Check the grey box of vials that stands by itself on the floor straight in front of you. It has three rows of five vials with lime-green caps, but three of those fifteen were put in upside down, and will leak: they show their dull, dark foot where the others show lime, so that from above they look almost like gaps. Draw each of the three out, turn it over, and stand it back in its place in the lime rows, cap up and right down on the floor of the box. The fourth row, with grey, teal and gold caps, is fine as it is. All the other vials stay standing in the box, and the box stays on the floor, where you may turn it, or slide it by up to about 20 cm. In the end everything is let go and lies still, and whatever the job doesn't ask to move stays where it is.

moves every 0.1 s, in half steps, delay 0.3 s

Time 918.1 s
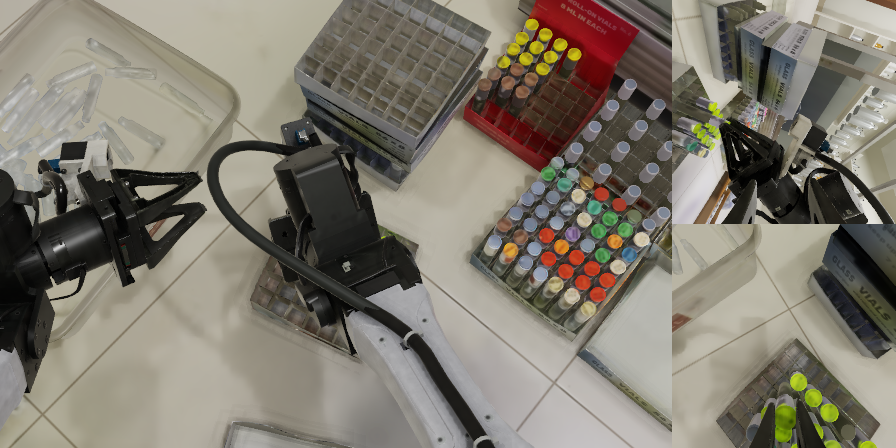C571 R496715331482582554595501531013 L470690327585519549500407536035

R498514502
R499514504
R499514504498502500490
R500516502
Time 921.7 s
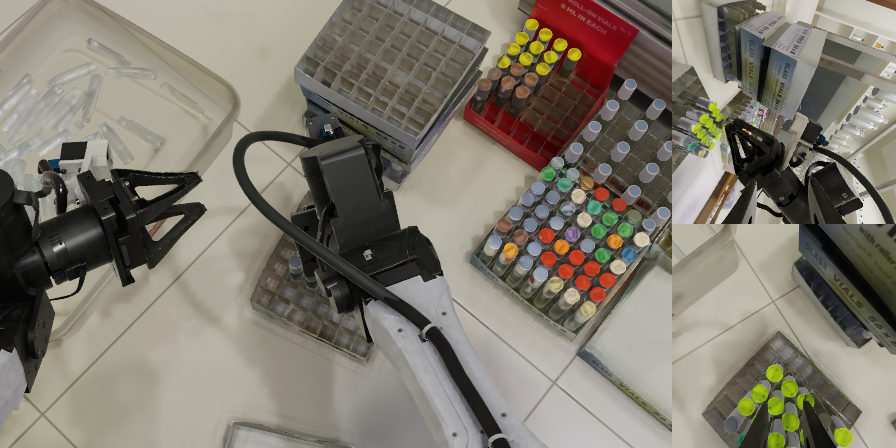C571 R503715331484584551596501528022 L470690327585519549500407536035

R520504486502494498500
R514506487502494500500
R512508489
R512510491
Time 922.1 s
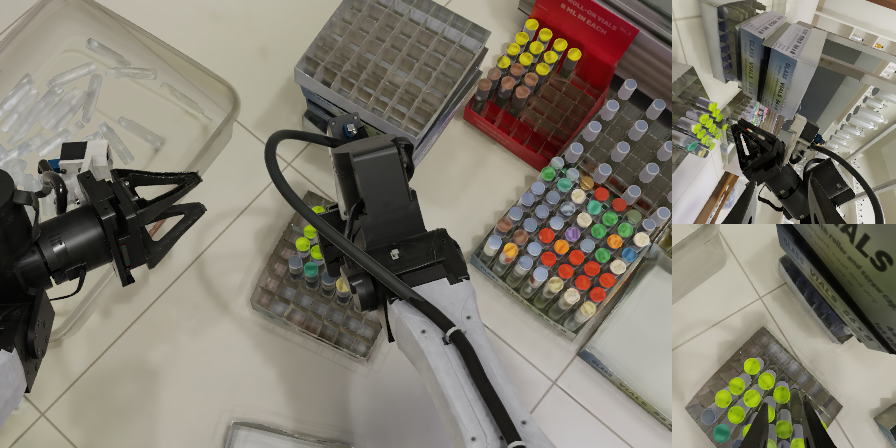C571 R508715331484585551596500529022 L470690327585519549500407536035

R512510491
R512510491
R511506492
R509500492
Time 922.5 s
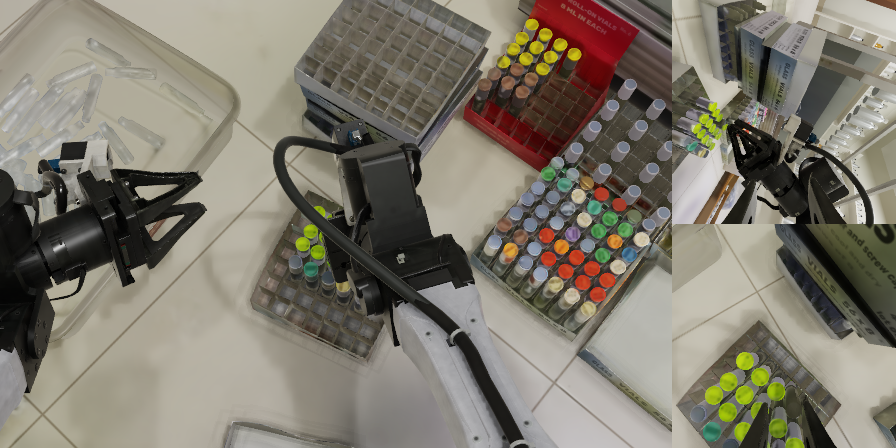C571 R509717330484585550596500529022 L470690327585519549500407536035

R507498493
R505496493
R505496493
R507496494
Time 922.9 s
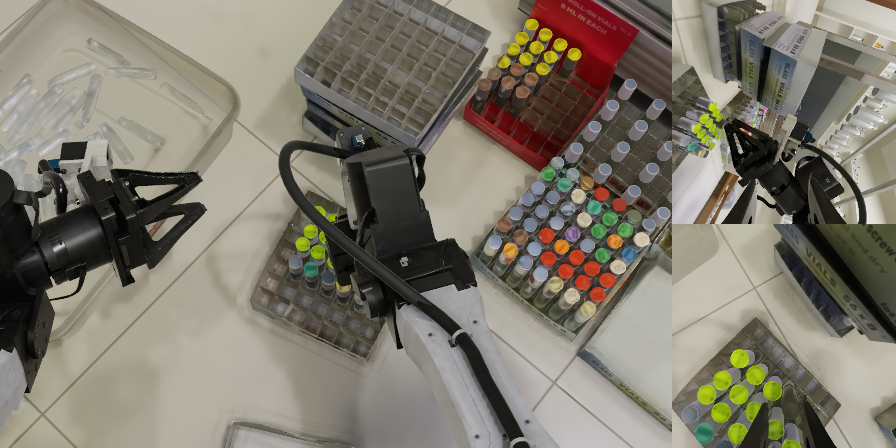C571 R510718330484585550596500530022 L470690327585519549500407536035

R505496497
R502498498
hold
hold
hold
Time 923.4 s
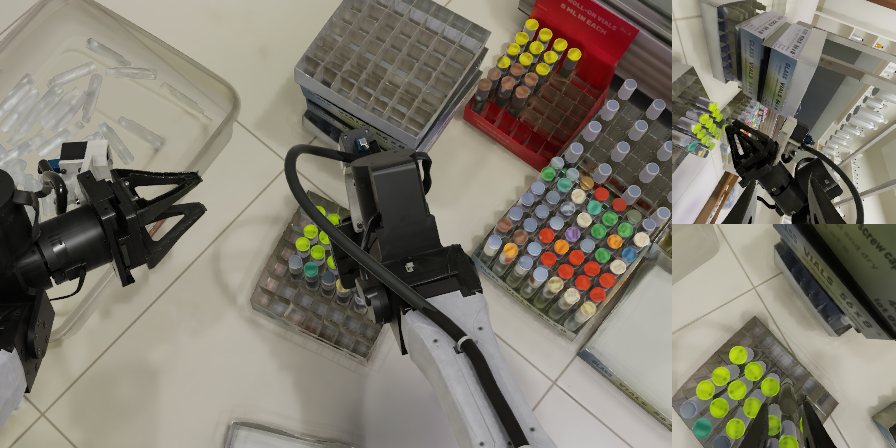C571 R510718329483584551595500530022 L470690327585519549500407536035

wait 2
R502504502500502498500
R505508503
R504514501
R504520501
R506522499
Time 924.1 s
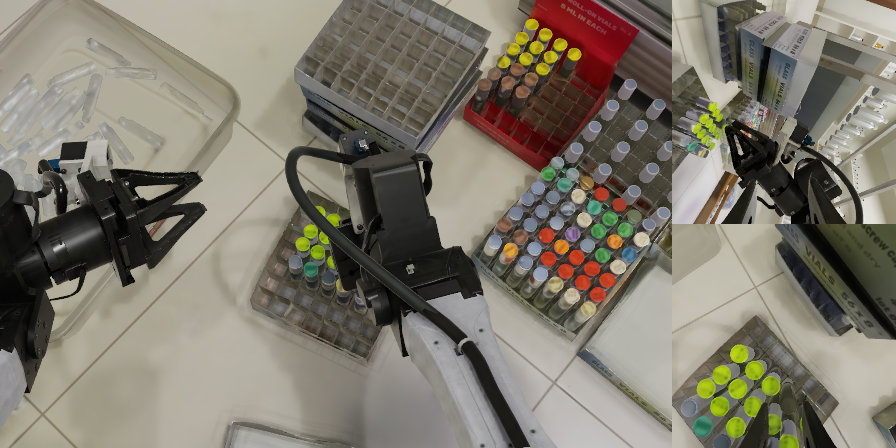C571 R510718329483584552595500531022 L470690327585519549500407536035

R506524499
R506528499
R506528499
R504524499495502497500
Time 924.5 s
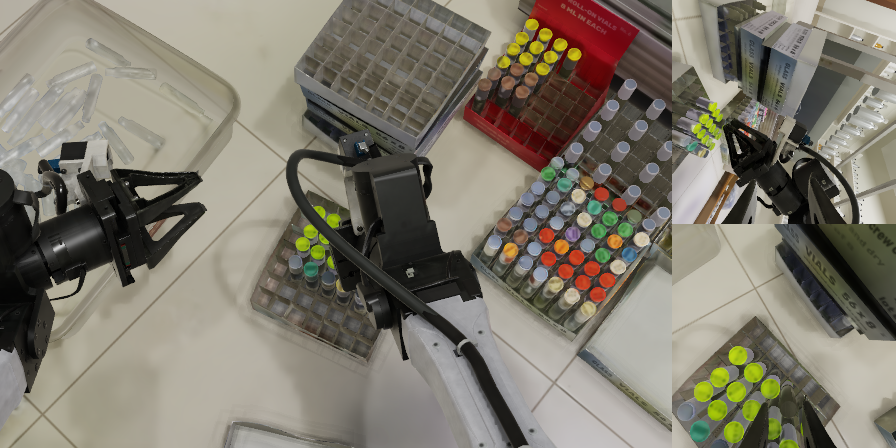C571 R510719329483583553595500531022 L470690327585519549500407536035

R504522499495502495500
R504520501495502495500
R504520501495502497500
R504520501495502497500
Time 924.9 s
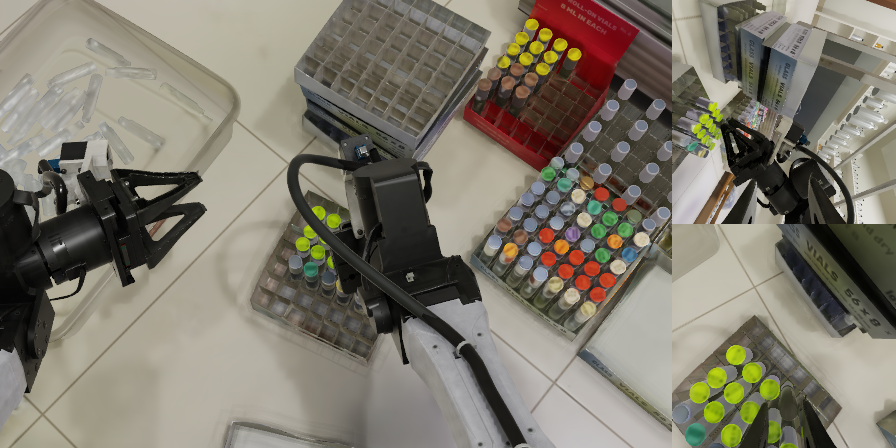C571 R510720329483583553595500531022 L470690327585519549500407536035

R504520501495502497500
R504518499495502497500
R504512499
R502506500
R502504502
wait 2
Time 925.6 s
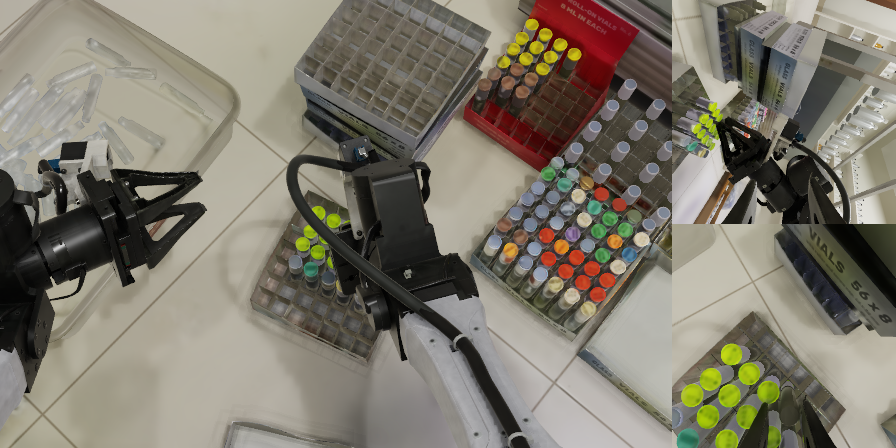C571 R510722329483584551595500531022 L470690327585519549500407536035

hold
hold
R500498500502500500479
R500498500500500500479
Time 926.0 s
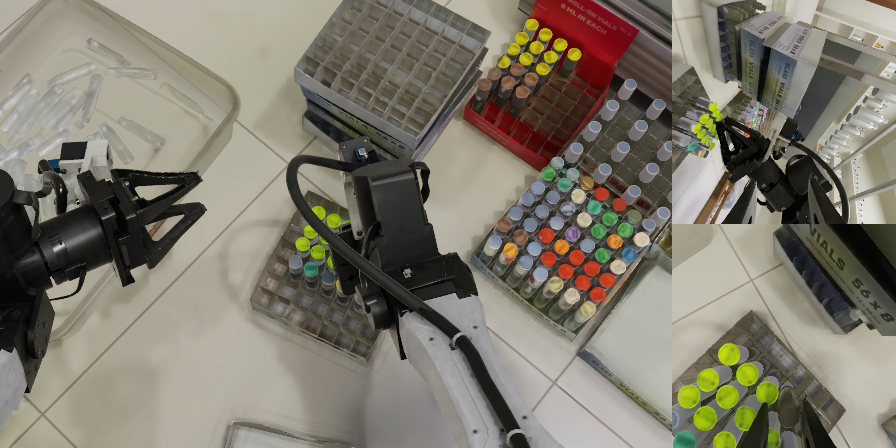C571 R511723329483584551595500531022 L470690327585519549500407536035

R502500498500500500489
R500500498500500500489
R500500498500500500489
R499478506506500501490
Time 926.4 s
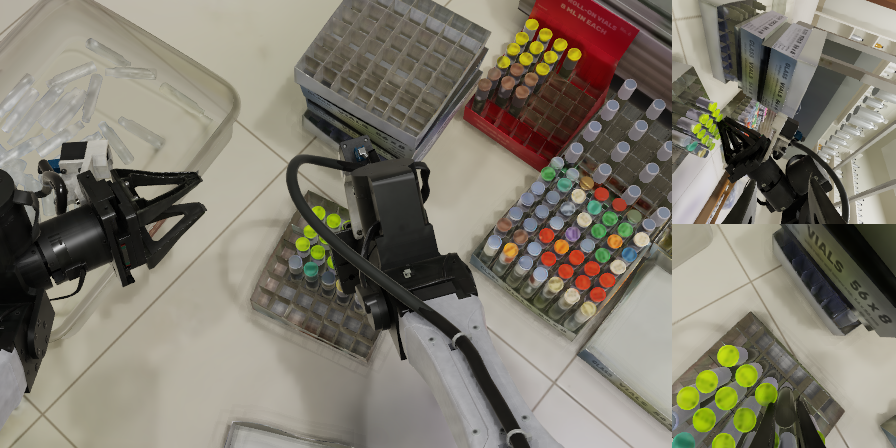C571 R511723329484584552595500531013 L470690327585519549500407536035

R499458515513500501490
R500442510515500503490
R501424506519502502490
R502406500522500506490
R503398493524500505490
R502392489526500507490
R505390485526500507490
R505398483524500507490
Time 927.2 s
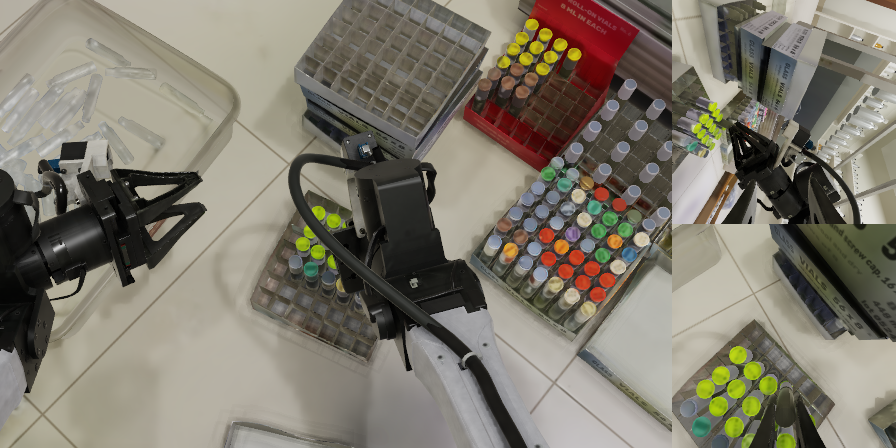C571 R511715329483580557595499530013 L470690327585519549500407536035

R505406483524500505490
R504430489513504514490 L502500500500502500500
R502448491502506522490 L505500497
R503462493495510536490 L511498496496504501500
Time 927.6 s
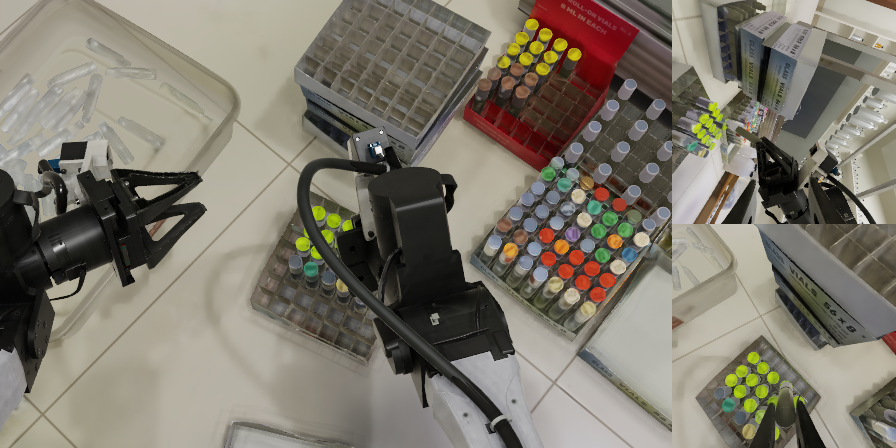C571 R512701327480572566595498530013 L470690327585519549500407536035

R497456495494512548490 L515498493496506501500
R490452492493512555490 L523496491496508501500
R487450486492510559490 L527492490498508502500
R485452485490510561490 L527490490498506502500
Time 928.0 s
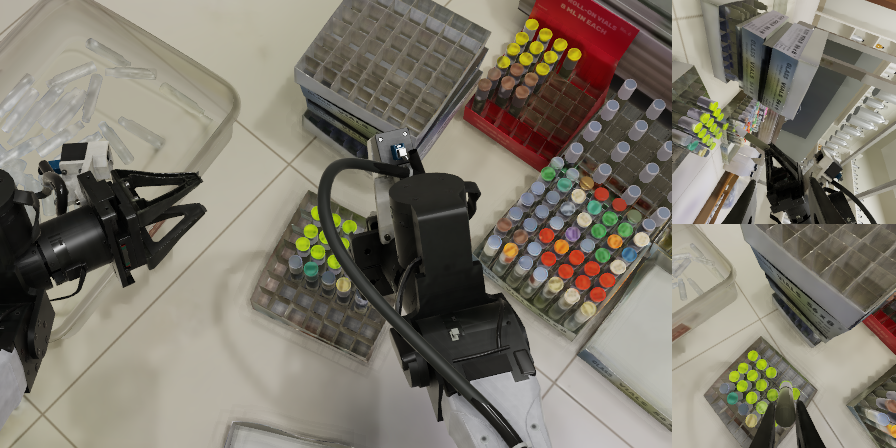C571 R515698325479571567597505525013 L471691327585520549500407537035

R484456483488510562490 L527484492498506502500
R483462479486510562490 L527480494
R485468477486510560490 L528478496500506500500
R484474473484510561490 L526476497
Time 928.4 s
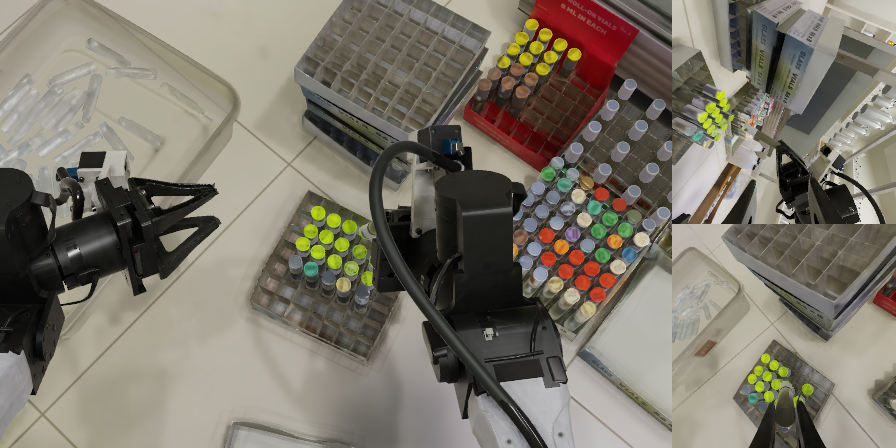C571 R516695324468568565594530515013 L474693324587522544502409541035

R484478473484510561490 L526476497500506500500
R485476475486510560490 L528474496
R486474474486508560490 L528474496500506500500
R486474474486508560490 L528474496500504500500
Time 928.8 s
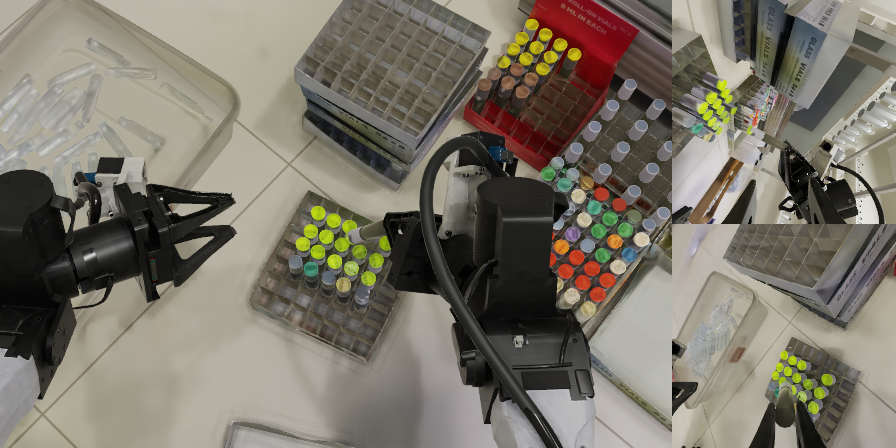C571 R517693322456563564584555503013 L478693322588524541504410544035

R486476474484508561490 L528474496500504500500
R486476472484508561490 L528474496498504500500
R486476472484508561490 L528474496498504500500
R486476470484508561490 L528472496500504500500
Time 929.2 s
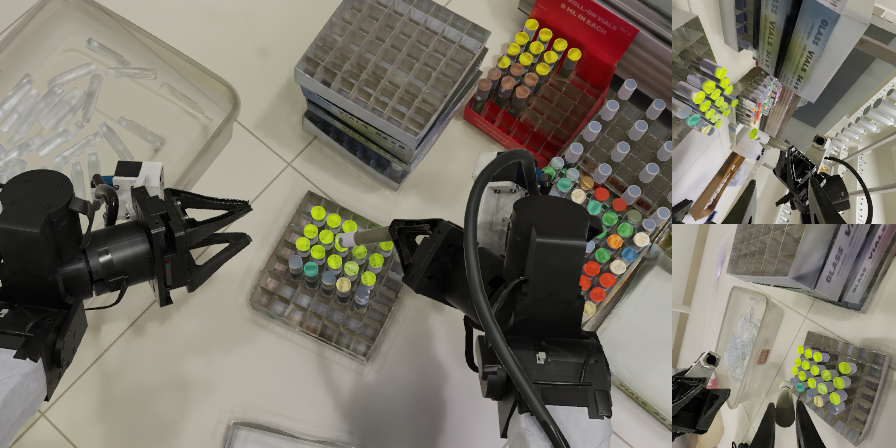C571 R518693319445554564564576491013 L483693320589526537507411546035

R488478470482508561490 L528474496500504498500
R488480470480506559490 L526476497500504498500
R488482472480504553490 L524476499500504498500
R486482474483502546490 L523474501
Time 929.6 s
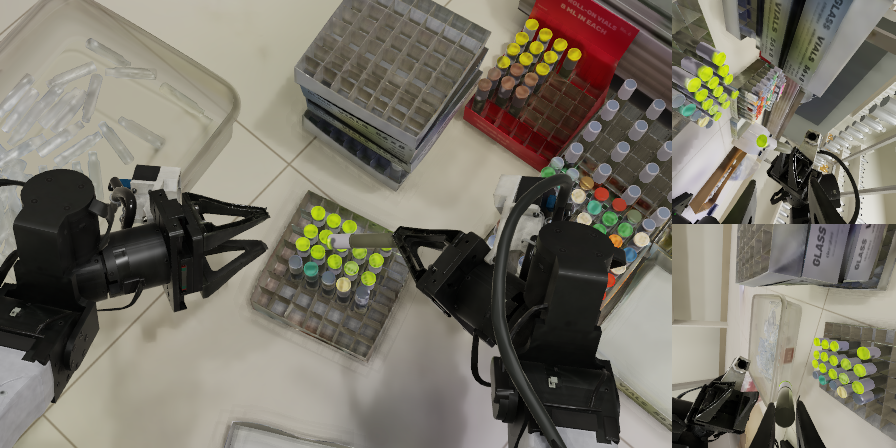C571 R518692317438541566540590482013 L487693318590527533509413548035

R489482476485504546490 L521476502500504500500
R491482475483506548490 L521478502
R491486475484502540490 L519478502500504500500
R491488477483502538490 L517482503
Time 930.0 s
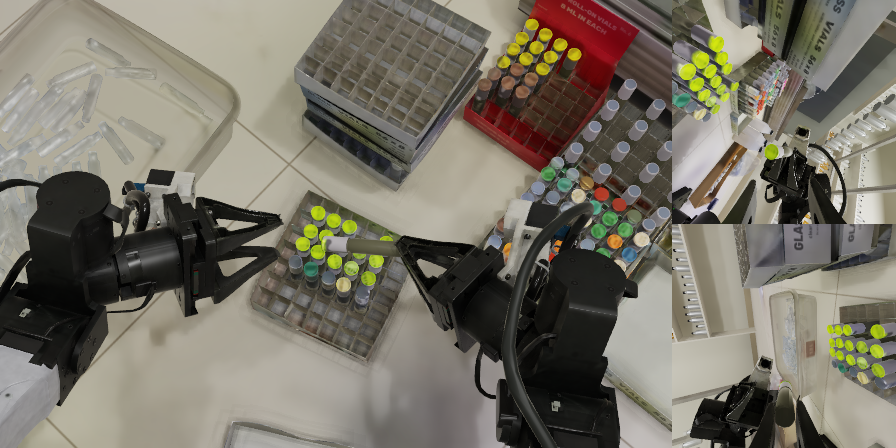C571 R518692315434533567521594475013 L489693317591528531510414550035

R492486481487502537490 L515482505498504500500
R492486483490500529490 L513482505
R491490486490498520490 L511482506
R492486489494496511490 L509482504
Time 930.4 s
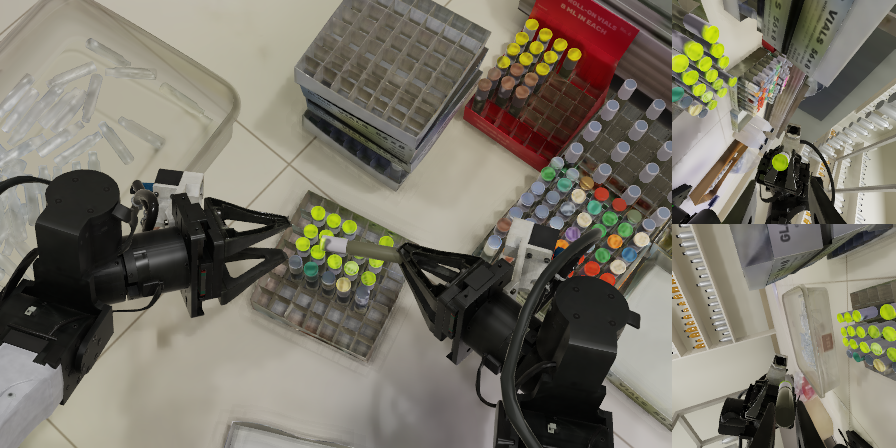C571 R518692313432524569502595470013 L491692316591529529511414550035

R492484491500494508490 L509482504
R494484491501494506490 L509482504
R494484491501494504490 L509482504
R494486493 L505486505
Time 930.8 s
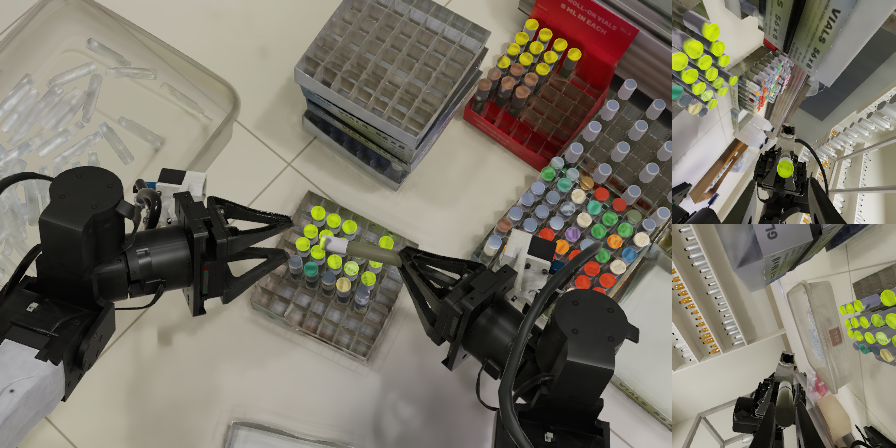C571 R518692312432521570493593465013 L492692316591529529511415551035

R495490497 L502494502
R498494500
R500496500
R500496502
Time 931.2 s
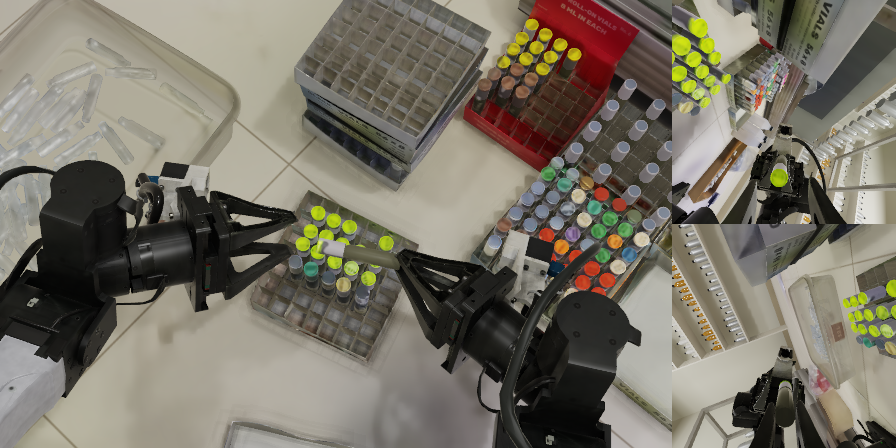C571 R518691311430520568492593465013 L492690317592528528511414550035

R500494502
R501494504
R501494504
R501492504
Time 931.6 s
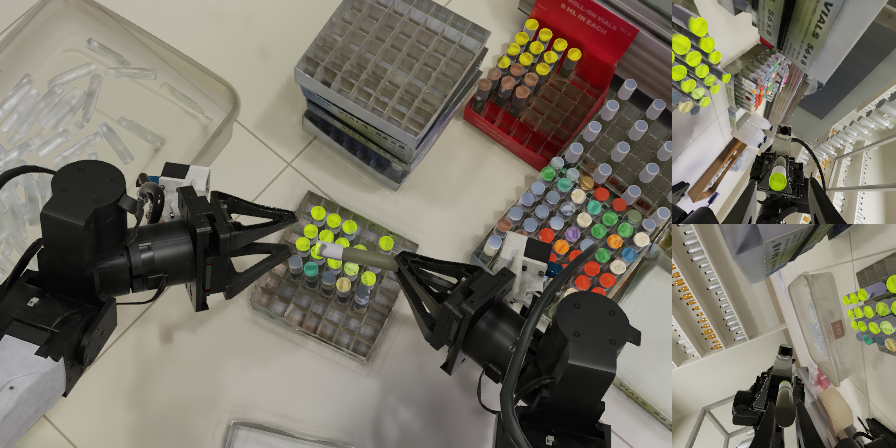C571 R517691311429520568492593464013 L493690317592529528511414550035

R501494504
R500496502
R500498502
hold
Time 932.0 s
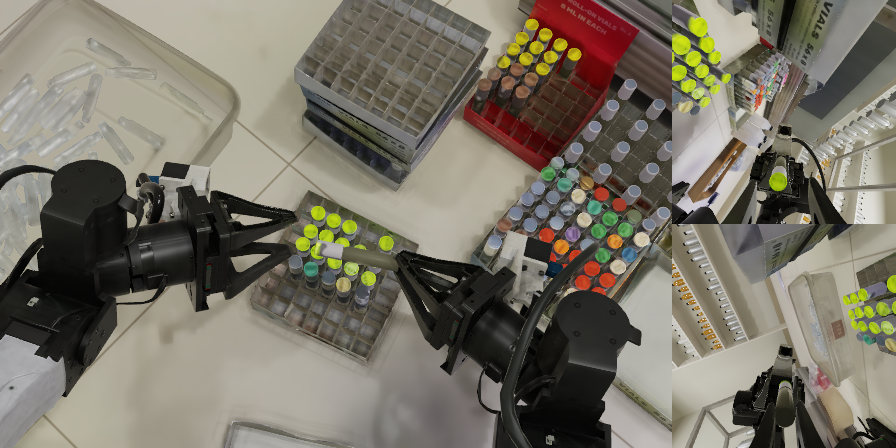C571 R517690311429520568492593464013 L493690317592529528511414550035

L511500496
L519500492
L521500492
L518500496
L514502497
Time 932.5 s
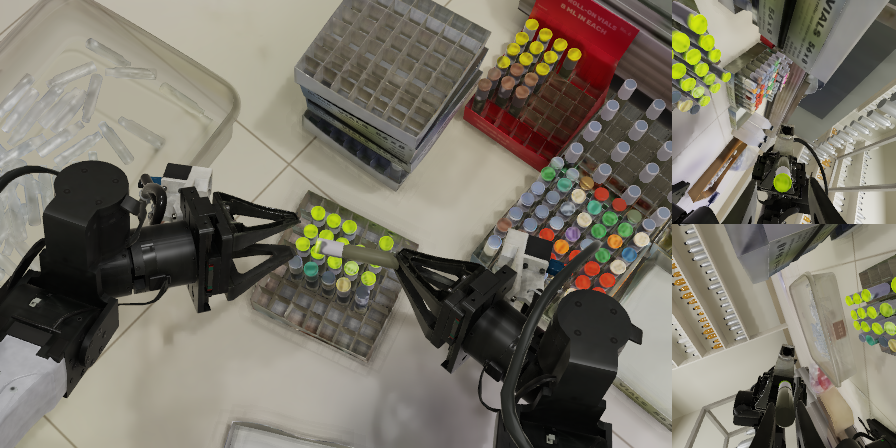C571 R517690311429520568492593465013 L494690316592529527512415551035

L512504498
L512506500
L514506499
L508510500
